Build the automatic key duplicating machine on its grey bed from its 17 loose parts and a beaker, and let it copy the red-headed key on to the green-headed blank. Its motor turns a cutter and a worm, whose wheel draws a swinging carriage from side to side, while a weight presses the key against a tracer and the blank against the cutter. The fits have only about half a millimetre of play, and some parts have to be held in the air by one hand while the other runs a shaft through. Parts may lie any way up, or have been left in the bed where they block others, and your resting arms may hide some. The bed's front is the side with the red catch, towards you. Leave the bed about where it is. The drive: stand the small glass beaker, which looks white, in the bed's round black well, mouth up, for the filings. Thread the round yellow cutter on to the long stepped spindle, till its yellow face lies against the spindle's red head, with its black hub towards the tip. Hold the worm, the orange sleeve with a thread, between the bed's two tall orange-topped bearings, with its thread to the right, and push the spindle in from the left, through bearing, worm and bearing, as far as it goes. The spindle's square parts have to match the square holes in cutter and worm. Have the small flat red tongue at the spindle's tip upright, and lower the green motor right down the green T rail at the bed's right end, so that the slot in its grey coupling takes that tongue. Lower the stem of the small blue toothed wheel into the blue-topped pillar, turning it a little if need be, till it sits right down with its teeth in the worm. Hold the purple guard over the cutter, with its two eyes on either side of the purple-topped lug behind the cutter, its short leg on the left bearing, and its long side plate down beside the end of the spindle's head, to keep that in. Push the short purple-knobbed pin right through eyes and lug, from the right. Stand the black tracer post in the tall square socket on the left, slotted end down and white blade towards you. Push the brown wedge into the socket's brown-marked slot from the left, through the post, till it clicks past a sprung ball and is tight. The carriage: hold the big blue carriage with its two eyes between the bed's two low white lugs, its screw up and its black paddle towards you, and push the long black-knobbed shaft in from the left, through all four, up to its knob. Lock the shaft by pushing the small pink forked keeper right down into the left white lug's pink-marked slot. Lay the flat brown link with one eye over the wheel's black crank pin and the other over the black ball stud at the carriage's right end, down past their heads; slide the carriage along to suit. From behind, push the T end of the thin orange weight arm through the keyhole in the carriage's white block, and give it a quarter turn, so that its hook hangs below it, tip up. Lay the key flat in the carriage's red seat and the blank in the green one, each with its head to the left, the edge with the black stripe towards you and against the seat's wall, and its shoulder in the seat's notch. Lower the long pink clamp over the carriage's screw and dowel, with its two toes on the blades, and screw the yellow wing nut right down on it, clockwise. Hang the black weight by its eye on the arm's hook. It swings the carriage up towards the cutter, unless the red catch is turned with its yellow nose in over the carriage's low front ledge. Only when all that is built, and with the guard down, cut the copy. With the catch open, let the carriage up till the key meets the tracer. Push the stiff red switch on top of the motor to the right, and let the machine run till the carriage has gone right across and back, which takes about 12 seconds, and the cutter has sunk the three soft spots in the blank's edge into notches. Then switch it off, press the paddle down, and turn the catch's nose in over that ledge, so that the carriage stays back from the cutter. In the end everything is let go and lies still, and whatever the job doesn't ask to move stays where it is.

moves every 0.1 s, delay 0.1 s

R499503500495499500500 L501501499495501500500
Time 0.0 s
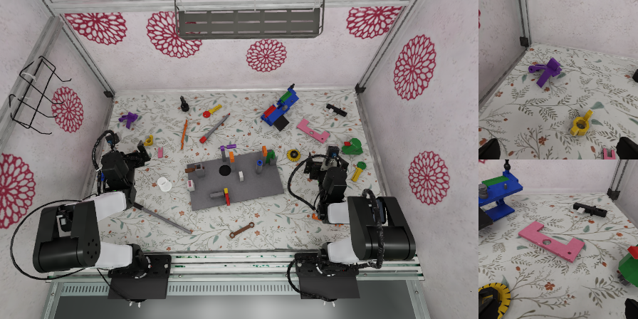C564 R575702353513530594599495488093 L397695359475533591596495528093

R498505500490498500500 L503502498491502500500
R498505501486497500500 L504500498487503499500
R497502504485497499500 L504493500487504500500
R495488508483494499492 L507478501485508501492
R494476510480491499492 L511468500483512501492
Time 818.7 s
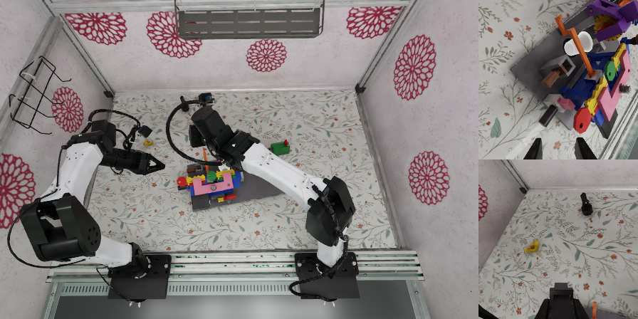C564 R463663357449556565586535538014 L433687334570570515566444450027

R523532482481508475490 L490512497517519483500
R529531477480509472490 L491512498518516482500
R534530474480509471490 L492511499520514482500
R534527473482509472490 L494512502521511482500
R535524473484508474490 L495512503522509482500
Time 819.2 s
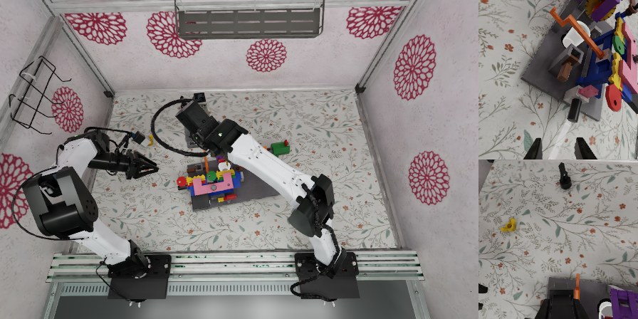C564 R466665353467574558594520528014 L426696336581558513546453425027

R531522478487507478490 L500513504523506483500
R527520482490505482490 L502515506523505485500
R520517488493505487490 L511517507524504486500
R514513492495504491490 L518519508523503487500
R513521493495504492490 L530516505521503488500
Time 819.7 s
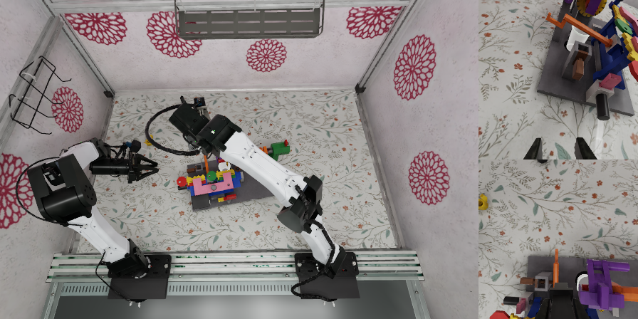C564 R471667349482583553597507523014 L424704340588544519532476408027

R514528492494503491490 L536511504519504489500
R515531491494503491490 L532505503514503490500
R513520492495503493490 L527498500510502490500
R510508494498503496490 L522493497506501490500
R508501495499503498490 L521491493503501490500
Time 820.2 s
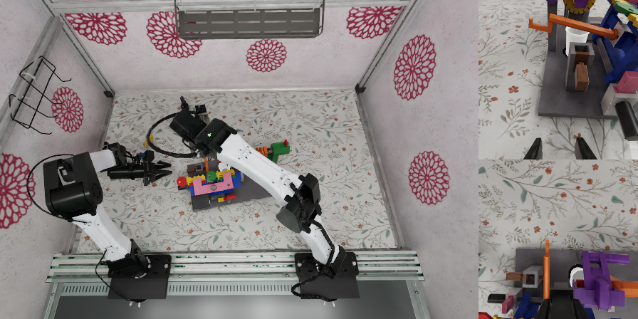C564 R473674347487586550597501523014 L434711342591537522524497403027

R509501495499503498490 L520489492501502491500
R510502495498503497490 L517489492500501491500
R511502495498503497490 L515490490498501491500
R510501494498502497490 L514490488497501491500
R509501495498502497490 L514490488496501491500
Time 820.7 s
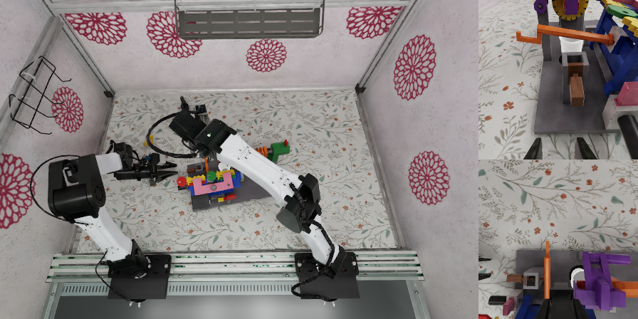C564 R473674347488586550598501521014 L440711341592534521521504402027

R507499496 L513490488496501491500
R504497497 L512490488496501491500
R502496499 L509491489495500491500
R500495500 L507491489494500492500
R499496500 L506491490494500492500
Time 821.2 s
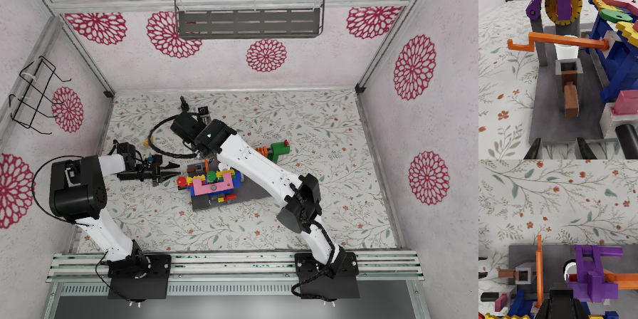C564 R475675346491587548598499520014 L442710341592533520519507402027

R499498500 L506491490494500492500
R498498501 L506491490494500492500
R498498501 L505491490494500492500
R498498501 L505492490494500493500
R498498501 L503495492495500495500
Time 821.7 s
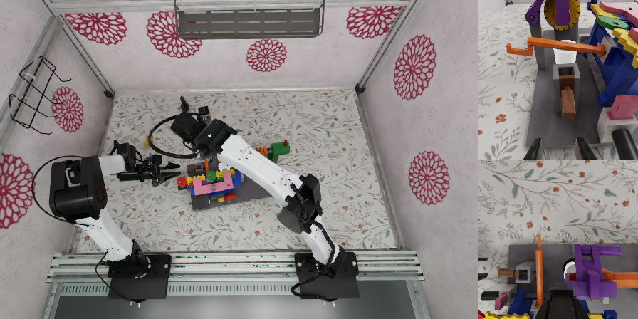C564 R475675346491587549598499520014 L443709340593530519519504402027

R498499501 L502497495497500497500
L501499498
hold
hold
hold
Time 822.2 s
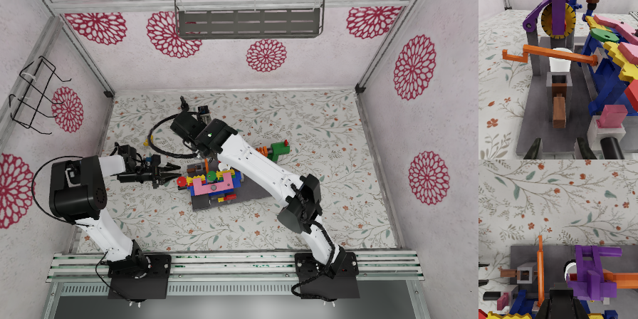C564 R475674346491587549598499520014 L444708338595527518519499402027

L506502506501499500500
L511503511502498500500
L510502512503498500500
L509501512503499500500
L508501510503499500500
L507501507
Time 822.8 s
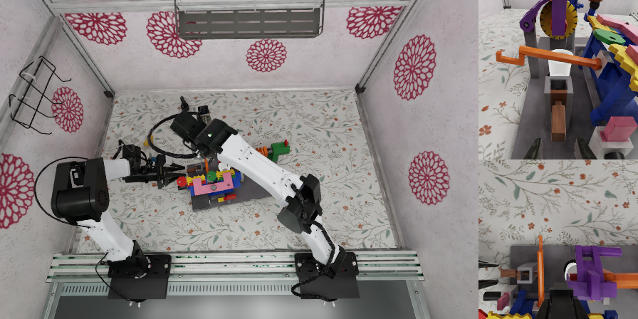C564 R475674346491587549598499520014 L448709339595526518519498402027

L508502506
L506500508503499501500
L505500508504499501500
L505500507504499501500
L505502505503499501500
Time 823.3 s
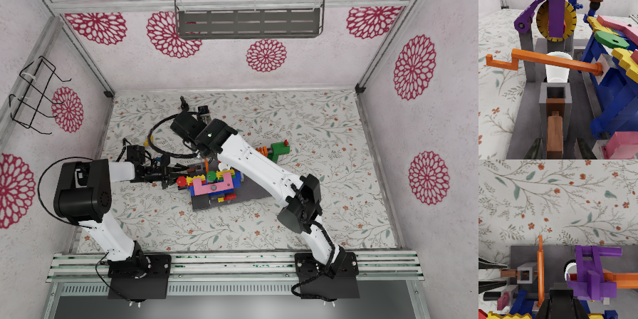C564 R475674346491587549598499520014 L451710339595526517519497402027

L506502504503500501500
L504501505503500502500
L501501507504499502500
L499501506503499502500
L499501506503499502500
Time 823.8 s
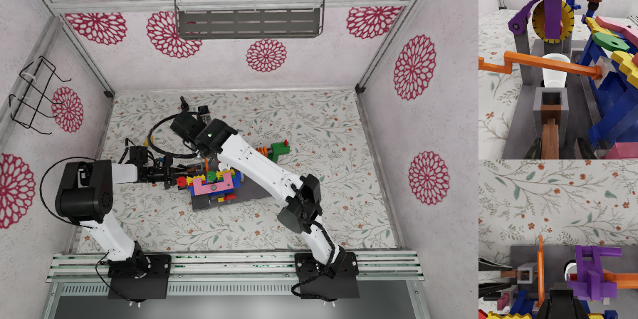C564 R475674346491587549598499520014 L454710338595525516518496402027

L499501506503499502500
L499501506503499502500
L499501506503499502500
L499501504502499502500
L499502503
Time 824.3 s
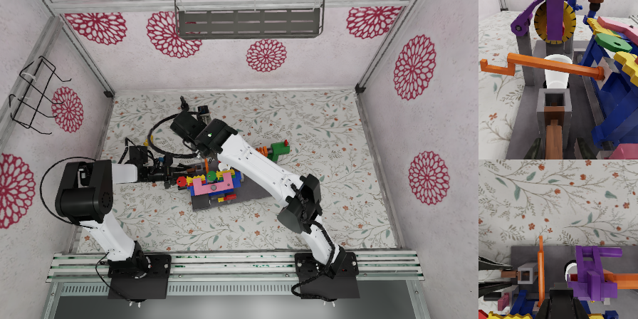C564 R475674346491587549598500520014 L454710339595525517518498402027

L499502502
L499502502
L499502501
hold
hold
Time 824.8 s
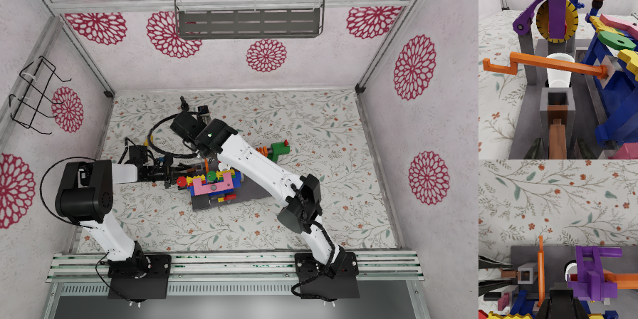C564 R475674346491587549598500520014 L453711339595526518519499402027

L500500500500500500473
L500500500500500500473
L500500500500500500490
L500500500500500500490
L500500500500500500490
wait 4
L497500499
L495501499
L493501498
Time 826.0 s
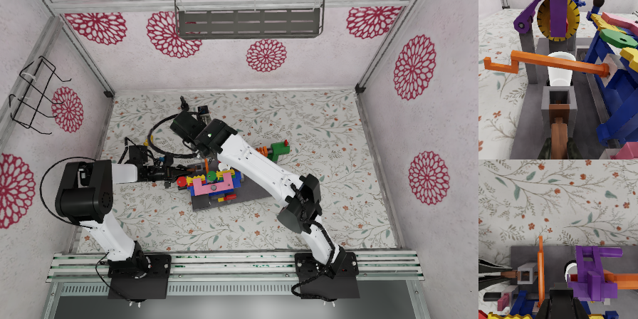C564 R475674346491587549598499520014 L453711340595527518519500402011

L493500496
L492500497
L491500498
L491500499
L492500499
